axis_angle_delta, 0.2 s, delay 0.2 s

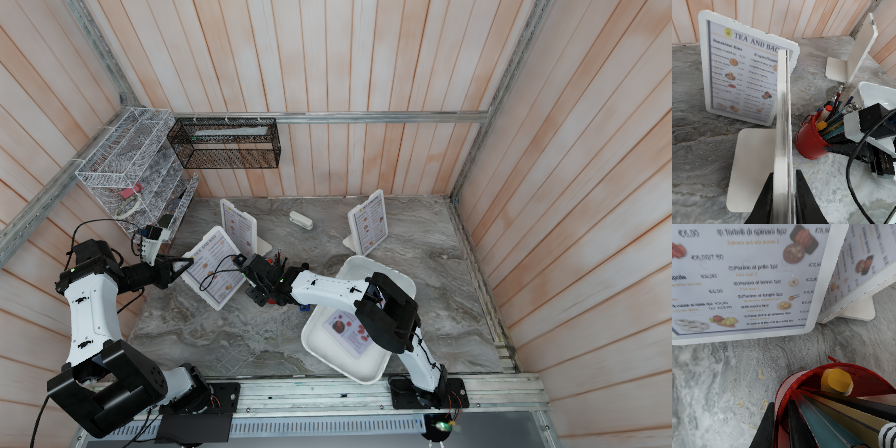R 281 175 113, 44 52 -73, 80 -60 6, 11. L 282 335 243, 64 -57 -51, -49 -82 29, 15. Camera -119 -61 883, 63 0 -77, -2 -100 -1

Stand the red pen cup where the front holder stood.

right position: -0.1 0.0 -0.1; rotation: -0.90 0.38 0.21 0.3; gripper: 2.4
left position: 0.0 0.0 0.0; rotation: 0.78 -0.44 0.44 0.1; gripper: 0.0
